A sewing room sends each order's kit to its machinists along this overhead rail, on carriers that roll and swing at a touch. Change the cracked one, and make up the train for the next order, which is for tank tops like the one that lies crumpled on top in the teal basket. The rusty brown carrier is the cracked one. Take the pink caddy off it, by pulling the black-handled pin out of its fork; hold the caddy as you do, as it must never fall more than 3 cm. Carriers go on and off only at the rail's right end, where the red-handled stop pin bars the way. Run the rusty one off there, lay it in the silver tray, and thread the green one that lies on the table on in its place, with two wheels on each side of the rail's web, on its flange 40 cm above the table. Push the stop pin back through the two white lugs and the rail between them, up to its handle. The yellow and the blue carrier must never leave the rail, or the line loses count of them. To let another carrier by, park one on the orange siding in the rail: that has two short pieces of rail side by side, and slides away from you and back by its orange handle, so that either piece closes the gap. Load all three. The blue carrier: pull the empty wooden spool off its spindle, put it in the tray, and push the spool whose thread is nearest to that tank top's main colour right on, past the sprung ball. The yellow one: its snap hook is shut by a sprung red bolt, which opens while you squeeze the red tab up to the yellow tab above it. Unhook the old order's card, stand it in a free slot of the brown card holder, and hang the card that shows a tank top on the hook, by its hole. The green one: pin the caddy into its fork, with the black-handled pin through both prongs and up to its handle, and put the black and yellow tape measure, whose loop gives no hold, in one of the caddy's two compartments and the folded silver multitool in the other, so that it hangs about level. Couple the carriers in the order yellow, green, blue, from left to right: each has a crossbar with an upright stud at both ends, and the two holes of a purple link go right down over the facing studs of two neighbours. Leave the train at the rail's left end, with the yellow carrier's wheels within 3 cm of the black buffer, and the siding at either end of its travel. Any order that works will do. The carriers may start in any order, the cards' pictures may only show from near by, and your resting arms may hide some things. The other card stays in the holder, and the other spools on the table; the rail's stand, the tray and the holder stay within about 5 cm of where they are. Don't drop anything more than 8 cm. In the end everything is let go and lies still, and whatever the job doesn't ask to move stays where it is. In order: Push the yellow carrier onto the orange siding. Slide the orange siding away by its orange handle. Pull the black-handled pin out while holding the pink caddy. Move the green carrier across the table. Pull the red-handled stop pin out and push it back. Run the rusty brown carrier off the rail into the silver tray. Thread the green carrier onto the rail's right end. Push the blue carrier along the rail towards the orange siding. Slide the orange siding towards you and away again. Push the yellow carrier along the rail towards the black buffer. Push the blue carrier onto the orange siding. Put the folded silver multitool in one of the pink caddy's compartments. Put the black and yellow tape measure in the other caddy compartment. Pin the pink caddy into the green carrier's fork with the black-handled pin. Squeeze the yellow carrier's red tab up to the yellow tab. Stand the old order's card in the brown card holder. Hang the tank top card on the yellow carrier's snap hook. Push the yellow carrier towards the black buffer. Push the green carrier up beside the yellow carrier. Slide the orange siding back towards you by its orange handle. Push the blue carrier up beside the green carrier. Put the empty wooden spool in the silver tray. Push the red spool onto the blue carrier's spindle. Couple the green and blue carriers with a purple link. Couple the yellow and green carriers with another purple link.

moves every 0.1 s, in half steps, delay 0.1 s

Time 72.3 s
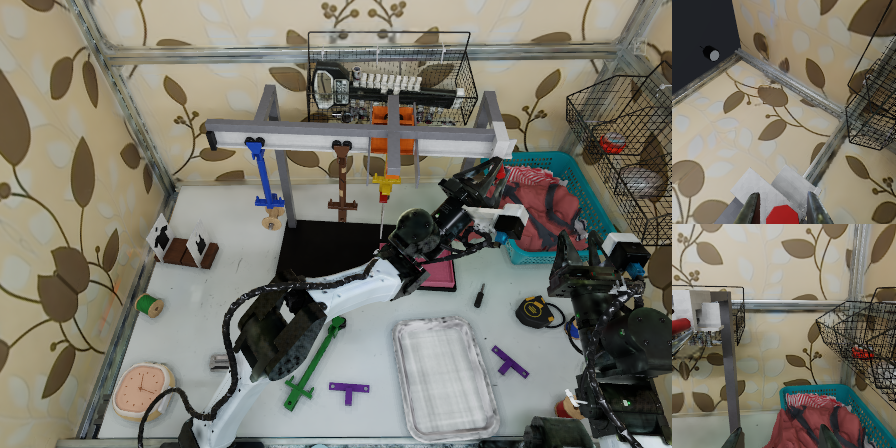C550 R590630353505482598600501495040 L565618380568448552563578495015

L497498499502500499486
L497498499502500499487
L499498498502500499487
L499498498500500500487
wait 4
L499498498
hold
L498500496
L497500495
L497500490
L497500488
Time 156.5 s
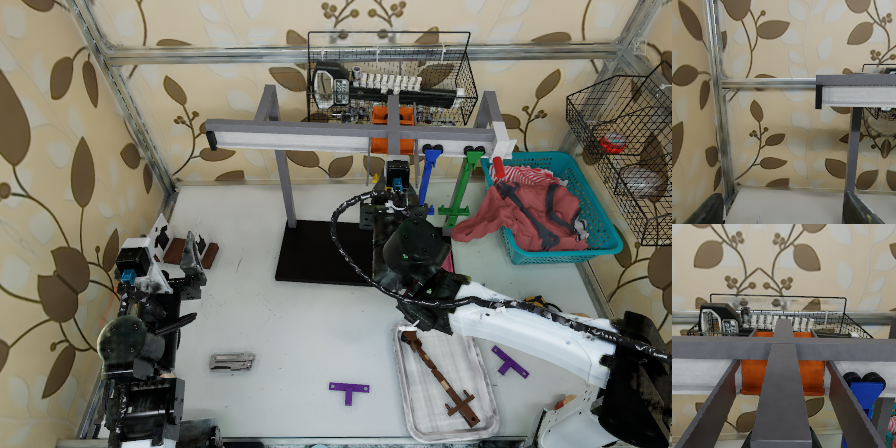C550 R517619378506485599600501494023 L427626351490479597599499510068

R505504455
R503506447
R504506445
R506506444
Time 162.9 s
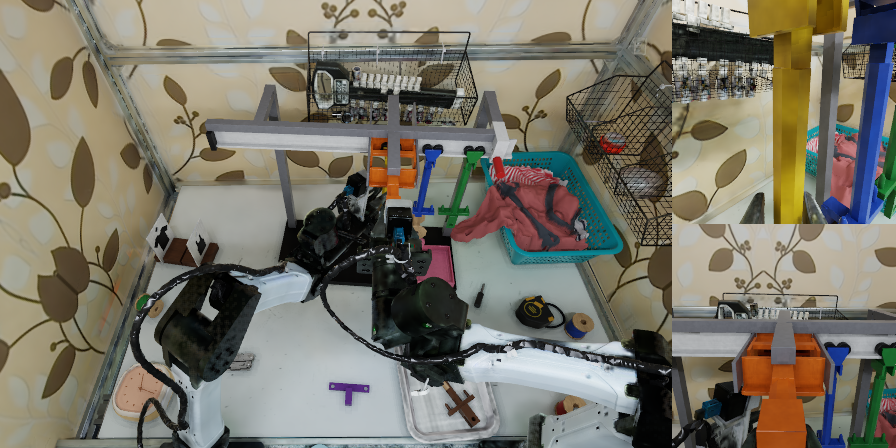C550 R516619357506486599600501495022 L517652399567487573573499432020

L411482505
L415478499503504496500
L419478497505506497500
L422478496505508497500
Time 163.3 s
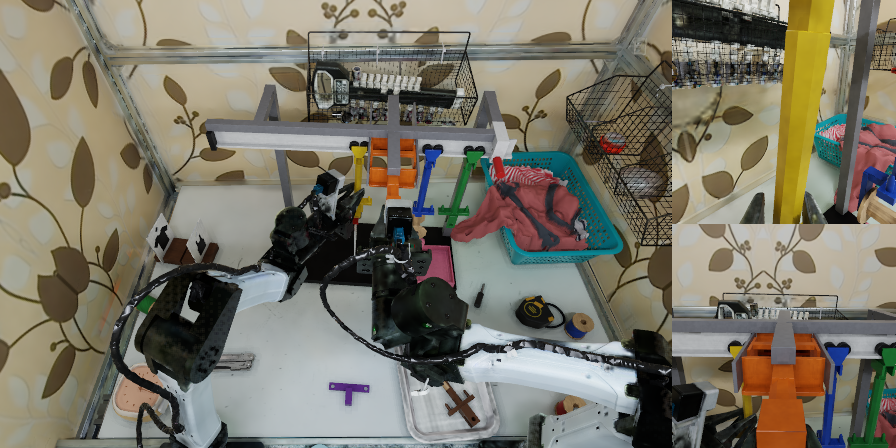C550 R516619357506486599600501495022 L502653401565488575575498434020

L420478496505508497500
L422478496505508497500
L422480496505508497500
L424480495505508497500
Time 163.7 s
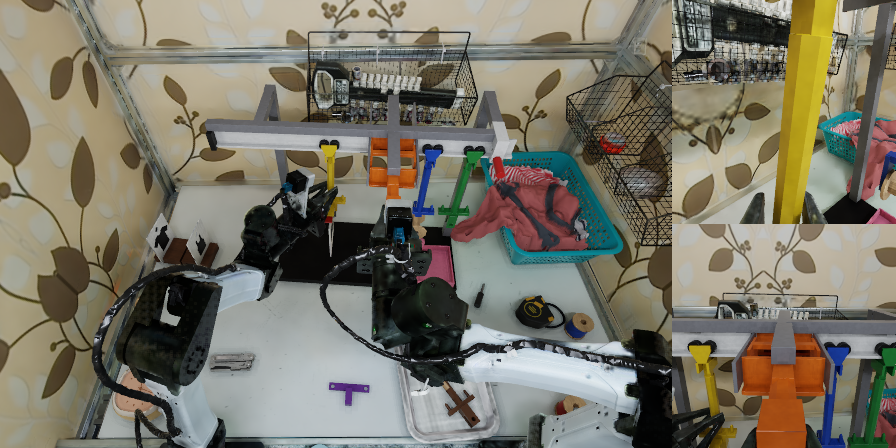C550 R516619357506486599600501495022 L488652402566488574575498434020

L423480493505506497500
L423480493504506498500
L428482493504508498500
L432482493504508498500
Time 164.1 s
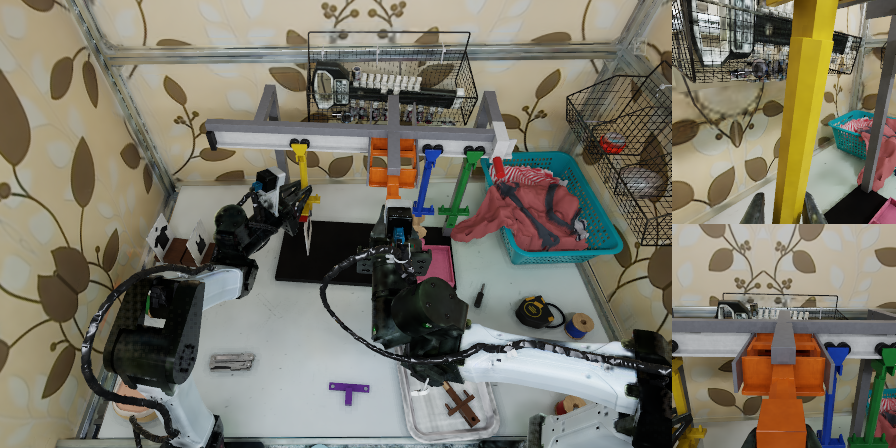C550 R516619357506486599600501495022 L475652403566487574575498434020

L454482491504508498500
L471484490504508500500
L488484490504508500500
L496486491504506500500
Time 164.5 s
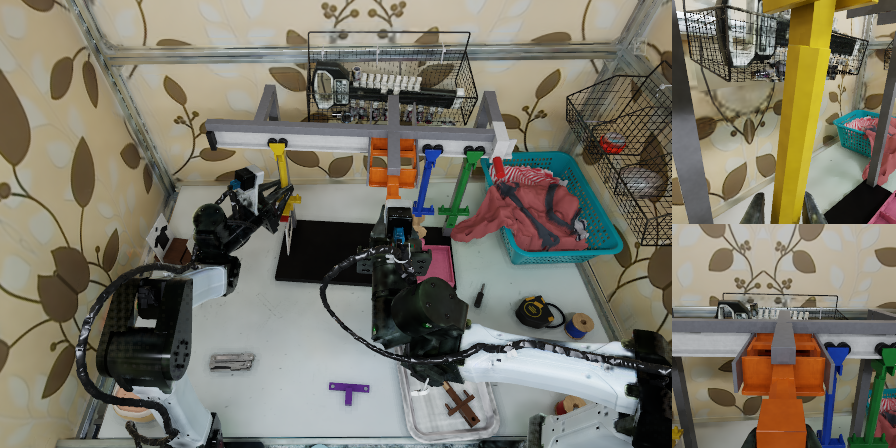C550 R516619357506486599600501495022 L468652403567487573574498433020

L497486493504504498540
L497486493504502498540
L496488495504502498530
L496488495502502499509
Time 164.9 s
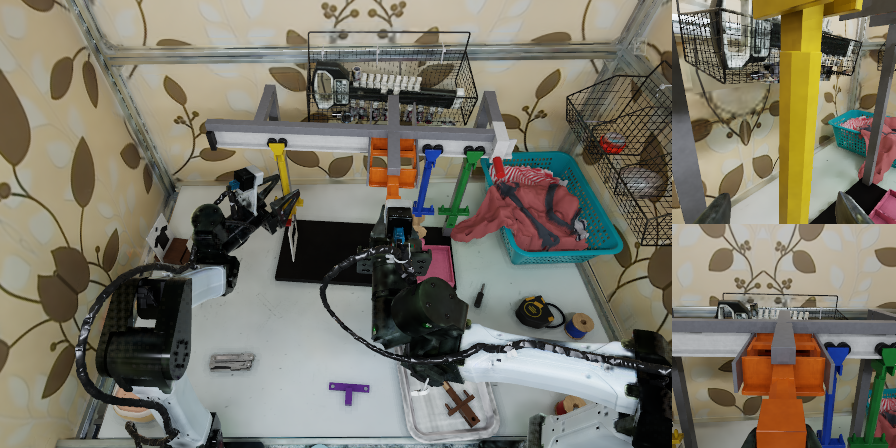C550 R516619357506486599600501495022 L469651402568486572573498432063

L496488495502502499505
L496490497
L499494498
hold
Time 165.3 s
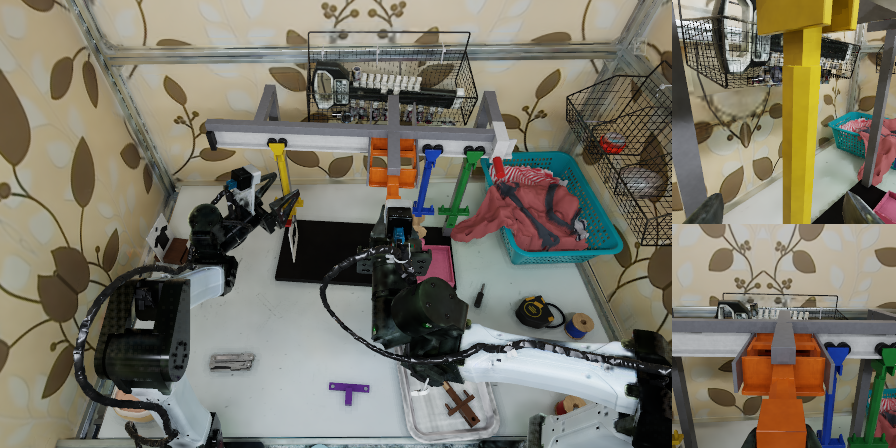C550 R516619357506486599600501495022 L468650402568486572573498431068

L496500497
L495500494
L487500486
L481502480
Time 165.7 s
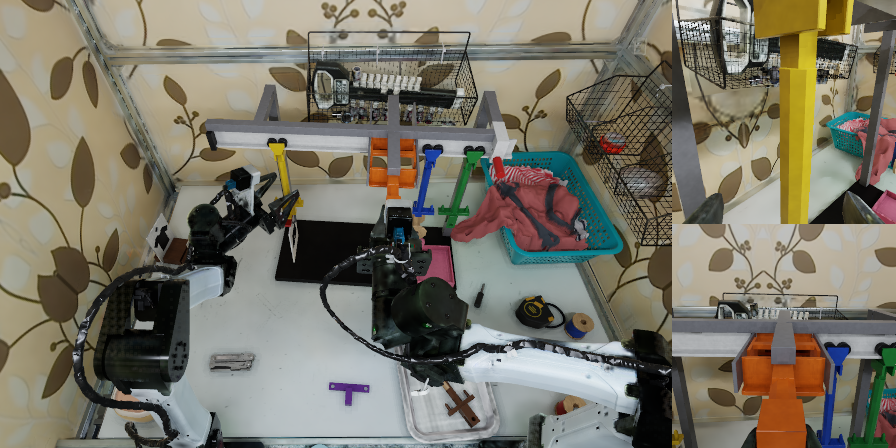C550 R516619357506486599600501495022 L467650401568486572572498431068

L476502474
L475502472
L468502462
L462504454
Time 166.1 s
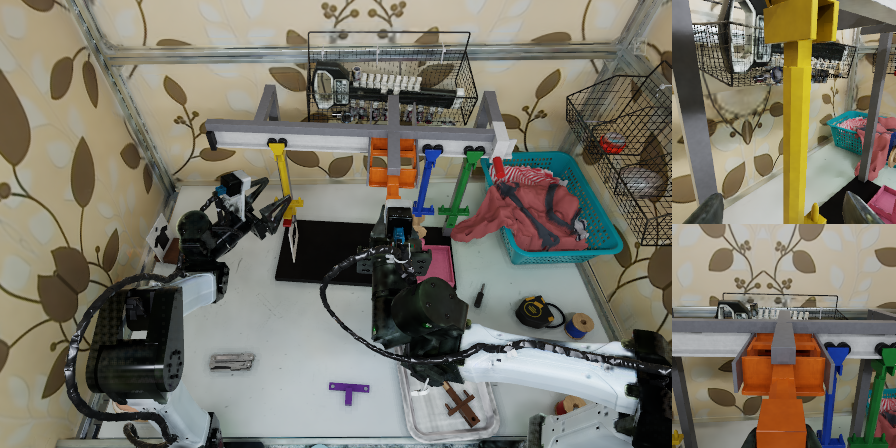C550 R516619357506486599600501495022 L463650396568486572573498431068

L458504449
L458502449
L475502468
L493502481
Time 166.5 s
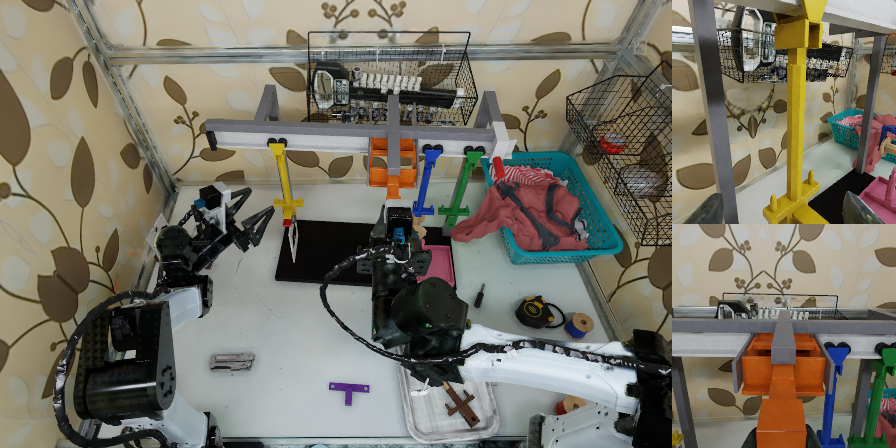C550 R516619357506486599600501495022 L454649389567485573574499432068

L505506493
L505508497
L504508500
L504508500
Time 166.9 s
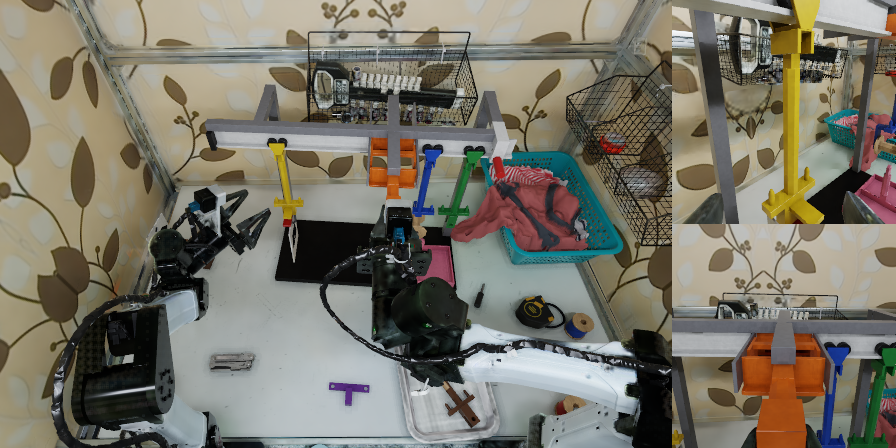C550 R516619357506486599600501495022 L455649388568485572572499431068

L503508501
L501508502
L501506502
L501506502
L501504502
L499504503
L499504503
L499504503
L499504503
L499504503
L499504503
L499504503
L499504503
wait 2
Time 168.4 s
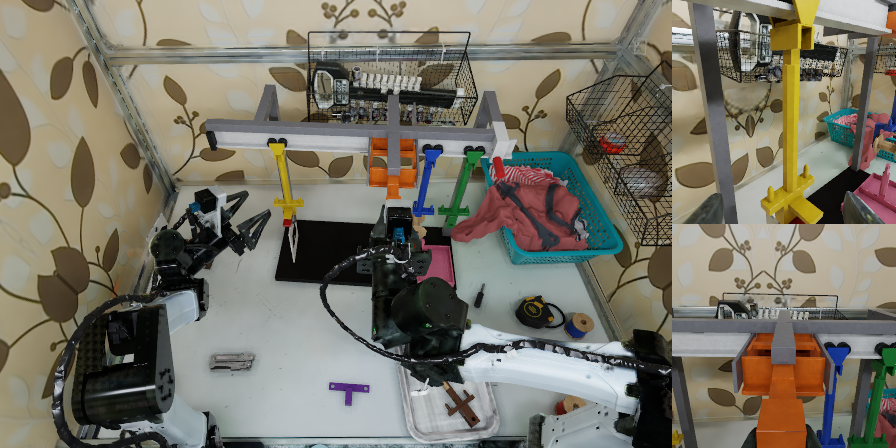C550 R516619357506486599600501495022 L455650388568485572572499431068

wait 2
L514498497503500501500
L528498493506500499500
L558500487511500495500
L581500483514498493500
L604498485515496490500
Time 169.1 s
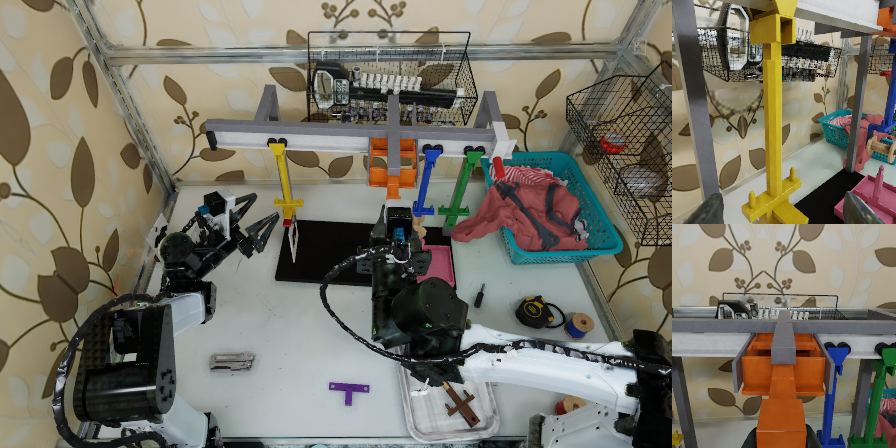C550 R516619357506486599600501495022 L464652386570483569570498429068

L610494489517490489500
L604490498517484489500
L595490507514480491500
L585488519514478493500
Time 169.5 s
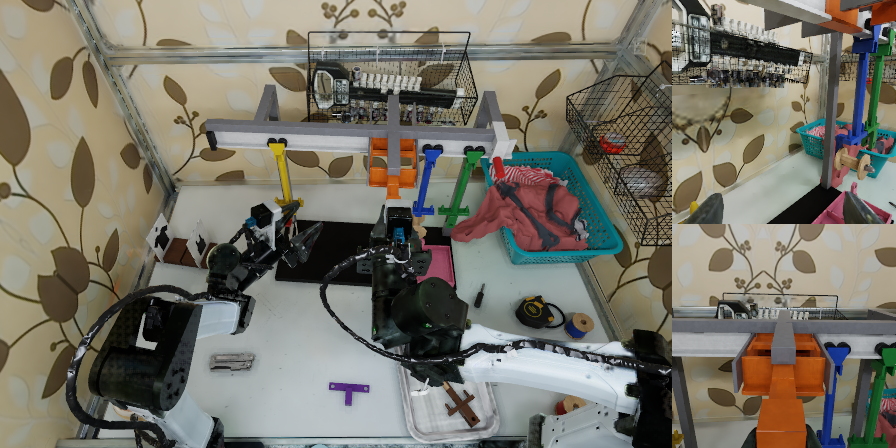C550 R516619357506486599600501495022 L485654383571478567568497427068

L582482527516476492500
L591472531518476491500
L600470527519476489500
L609464514517474489500
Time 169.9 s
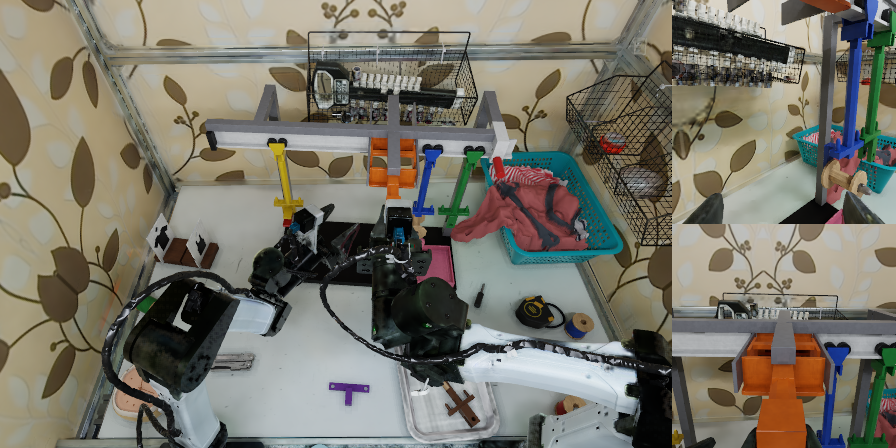C550 R516619357506486599600501495022 L504656385567475570572498431068

L612460506513472489500
L601456498508470494500
L591458500504466498500
L564476509497470504500
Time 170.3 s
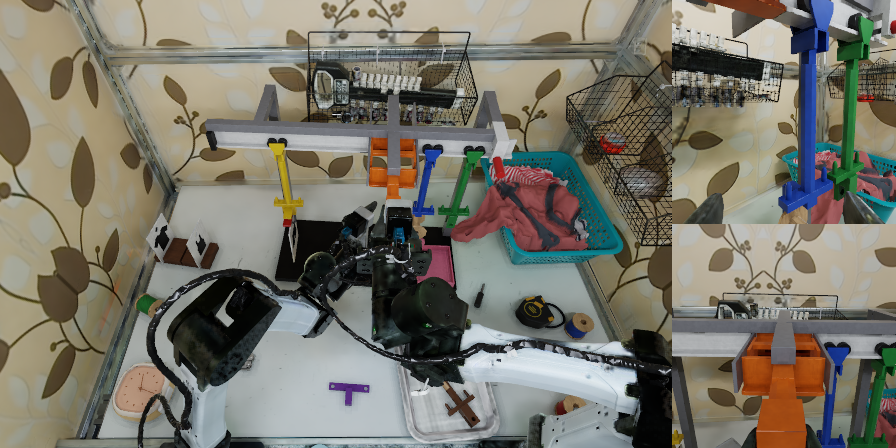C550 R516619357506486599600501495022 L525650382560467573577498436068

L545490516495472507500
L526506530493480508500
L515508540494488505500
L514506542495492504500
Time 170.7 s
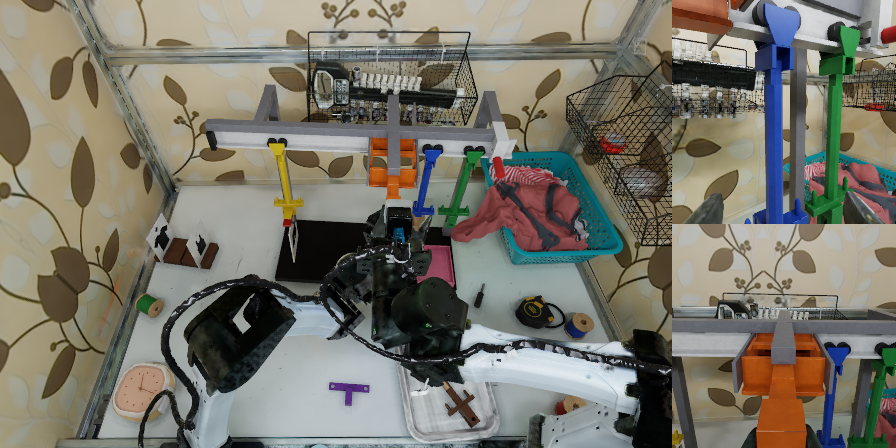C550 R516619357506486599600501495022 L532648383554469578582497443068

L517504539
L517498539
L517498536
L517498536
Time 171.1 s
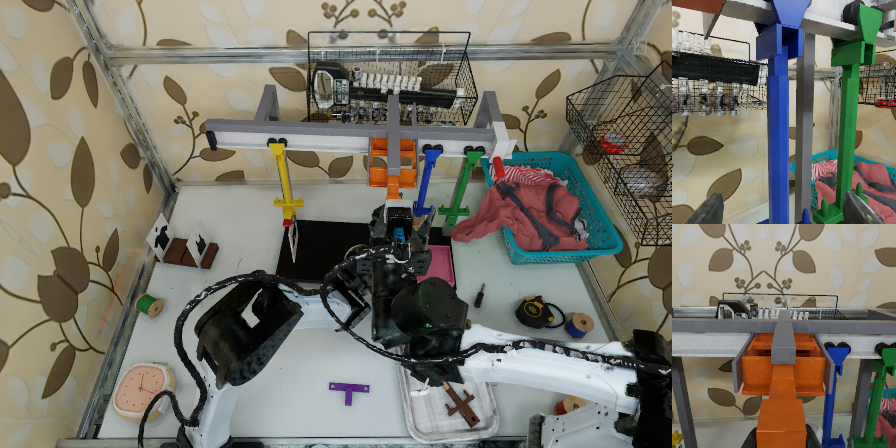C550 R516619357506486599600501495022 L535649388553470580583498444068

L517498536
L519498535
L518498533
L518498533
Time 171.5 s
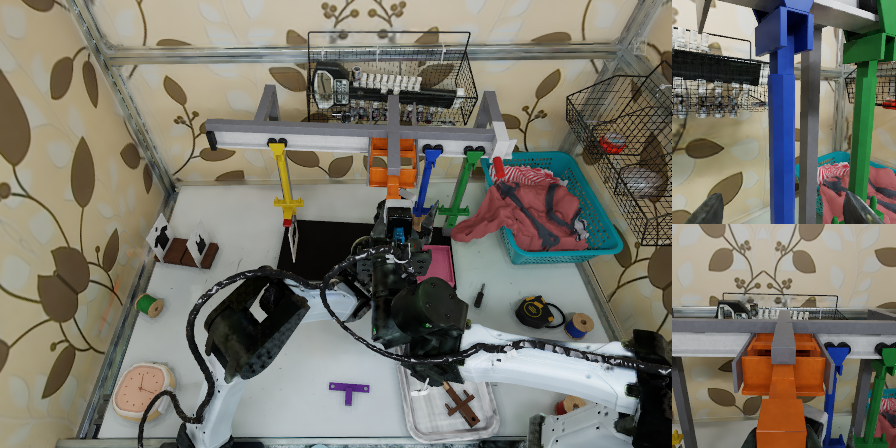C550 R516619357506486599600501495022 L537649393552470580584498445068

L520498532
L518498527
L513500523
L507500514500502500460
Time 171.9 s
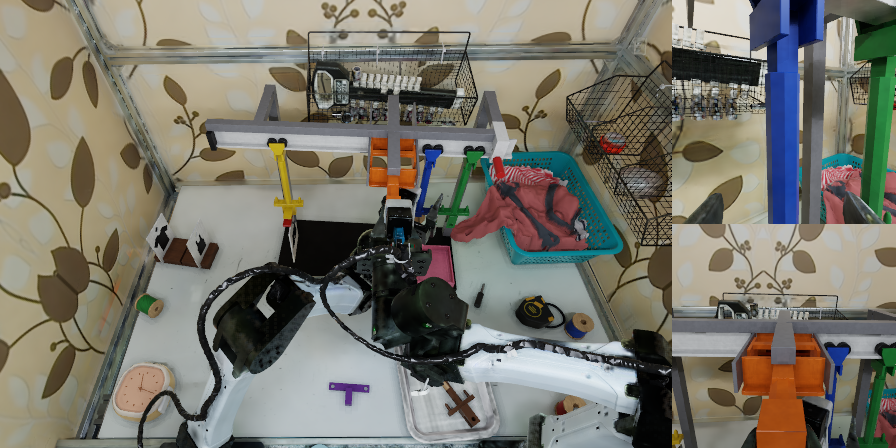C550 R516619357506486599600501495022 L539649396551471581584498446068

L505498511500502500460
L497496508502502499470
L490492507502502499491
L468494507502504499495
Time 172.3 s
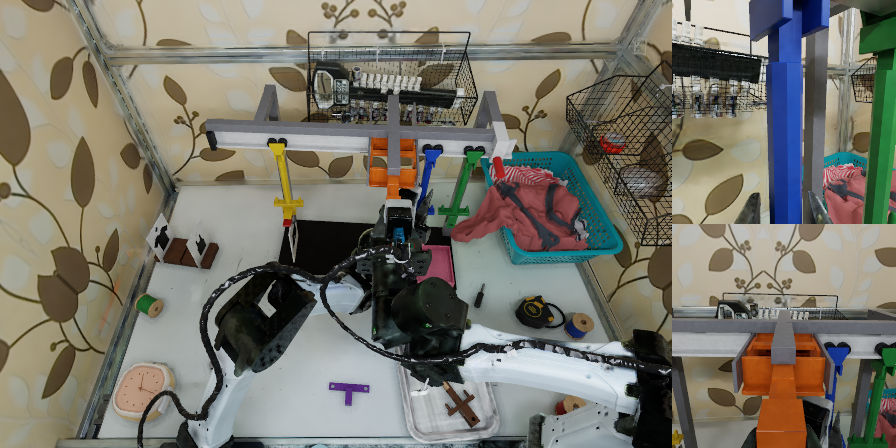C550 R516619357506486599600501495022 L539649397551471581584498446023

L447494506
L427492505
L413476504
L418458500508502494500
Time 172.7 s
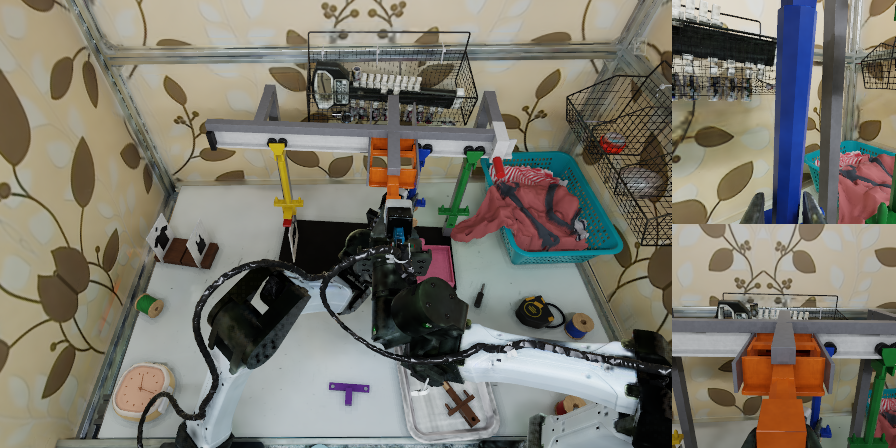C550 R516619357506486599600501495022 L530656400552476582584499447020

L428446493511504490500
L452446488511506490500
L469448486509508491500
L484450486510506493500
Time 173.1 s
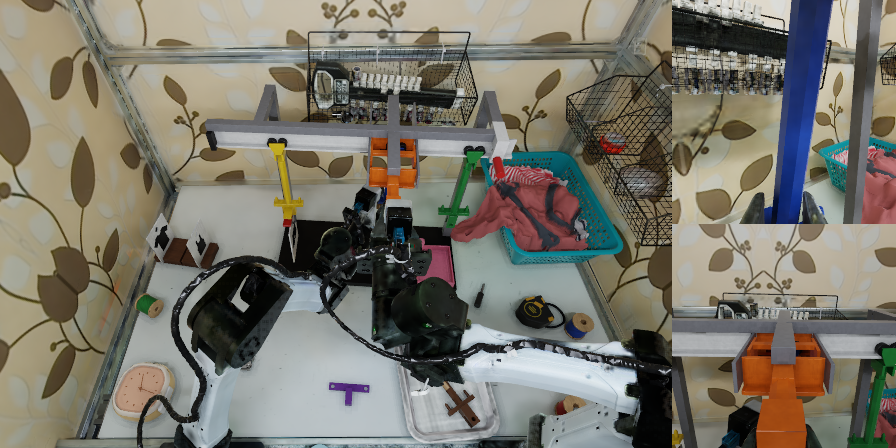C550 R516619357506486599600501495022 L521655401551476583585499447020

L490452485510506493500
L491452486510504493540
L492454488510504493540
L488454484510502493530
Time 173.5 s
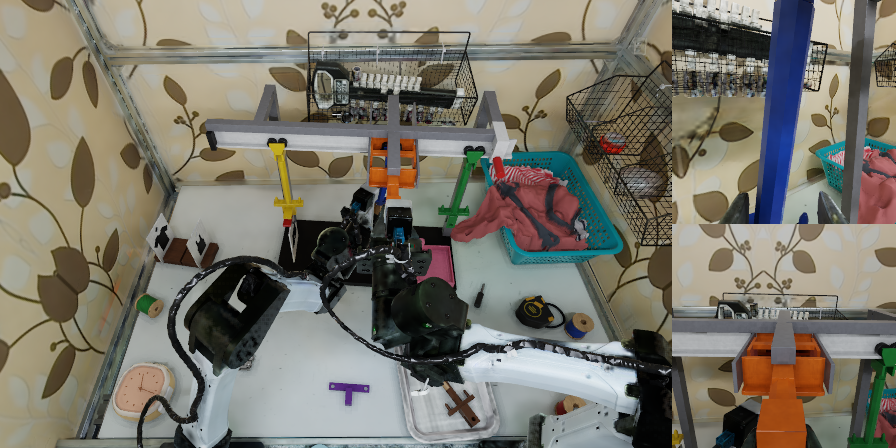C550 R516619357506486599600501495022 L520655400552475581584499446049

L486456480510502493509
L482460471508502494505
L482466467508502494500
L478470464506502495500
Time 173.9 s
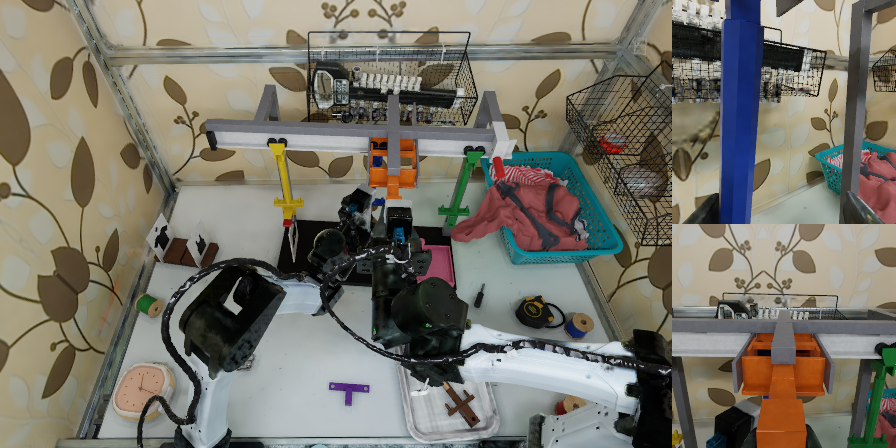C550 R516619357506486599600501495022 L518653397552474581584499445068

L478468464506500495500
L470468452506500495500
L462468445506500495500
L459470438508500494500
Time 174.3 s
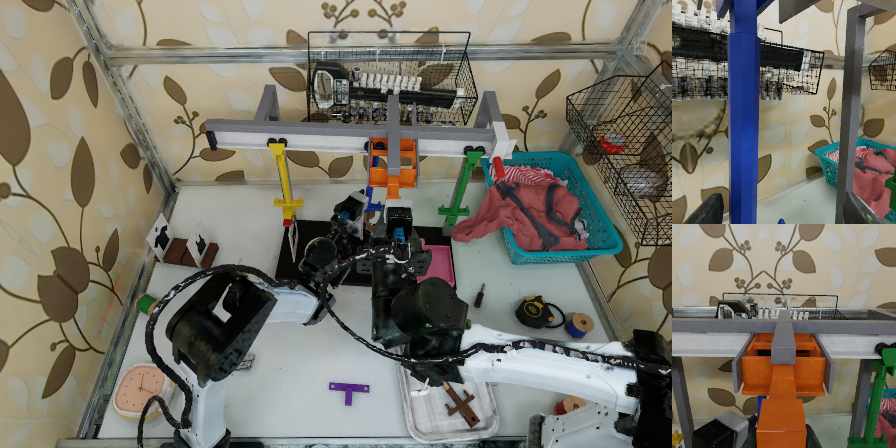C550 R516619357506486599600501495022 L514653391553475581584499445068

L458468436508502494500
L472470456508502494500
L487470473508502494500
L497474490506502495500
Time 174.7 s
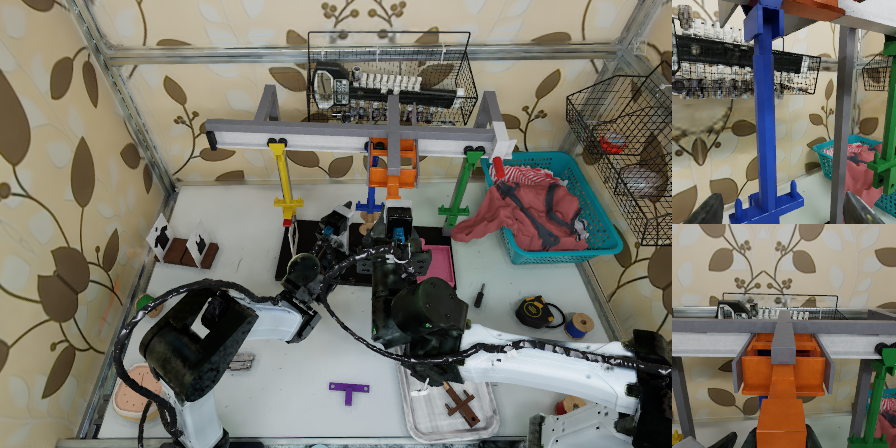C550 R516619357506486599600501495022 L508651384552473581584498445068

L501482493
L501484493
L501484493
L499484494
L499486494
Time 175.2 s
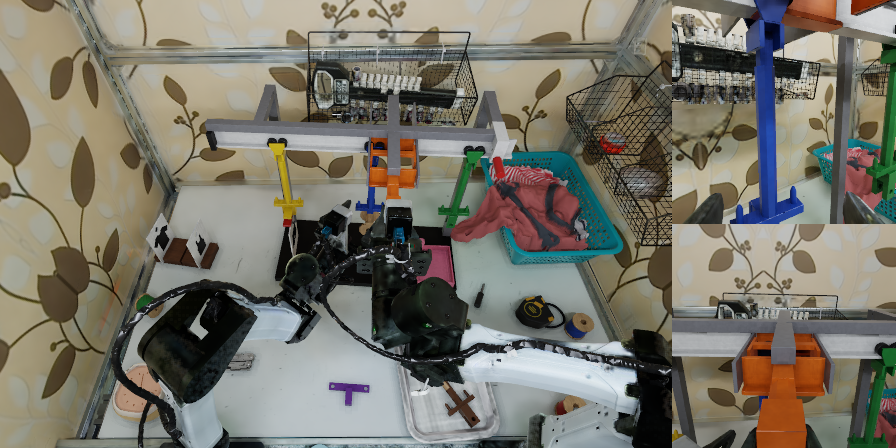C550 R516619357506486599600501495022 L508650384552471581584498445068

L500492496
hold
hold
hold
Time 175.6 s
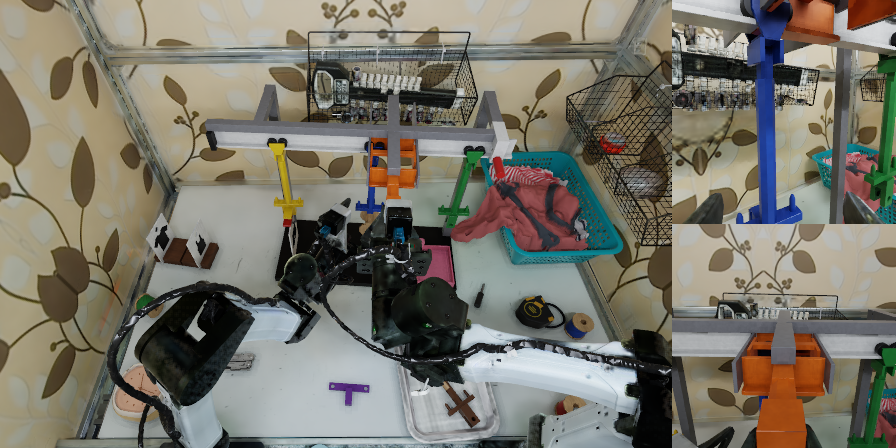C550 R516619357506486599600501495022 L508649383552470580584498445068

hold
L485502505
L467502509
L480500523
L497496535
L519494540
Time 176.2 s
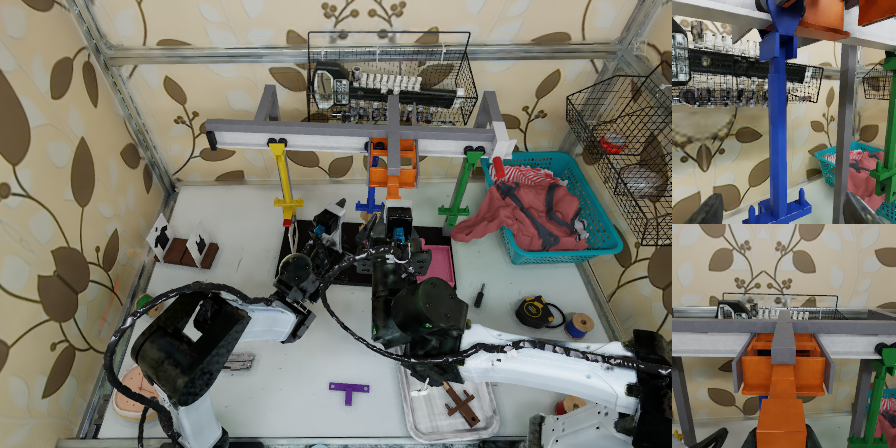C550 R516619357506486599600501495022 L505649385551470580584497445068

L530500543
L529516546495502504500
L530526548494502505500
L530528548492502506500
